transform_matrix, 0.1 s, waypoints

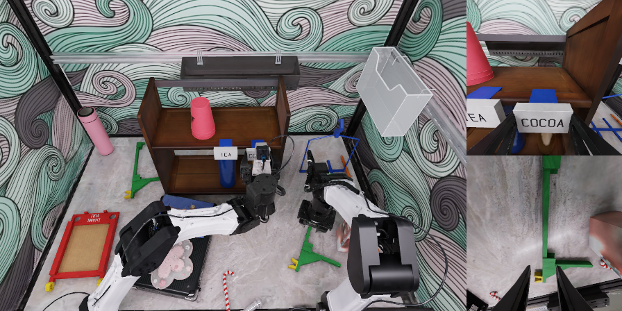R 261 -297 77, 1 0 -100, -42 -91 0, 39. L 410 -128 257, 100 2 2, 2 -100 1, 72. Camera -127 -54 880, 65 0 -76, -1 -100 -1
right matrix: 0.905 -0.424 0.008 0.261 -0.424 -0.905 0.001 -0.297 0.007 -0.004 -1.000 0.077; gripper: 0.039
left matrix: -0.017 0.018 1.000 0.410 0.007 -1.000 0.018 -0.128 1.000 0.008 0.017 0.257; gripper: 0.072

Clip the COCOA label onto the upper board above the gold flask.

right matrix: 0.905 -0.426 -0.002 0.262 -0.426 -0.905 0.003 -0.296 -0.003 -0.002 -1.000 0.077; gripper: 0.038
left matrix: -0.009 -0.002 1.000 0.415 0.000 -1.000 -0.002 -0.128 1.000 0.000 0.009 0.257; gripper: 0.030
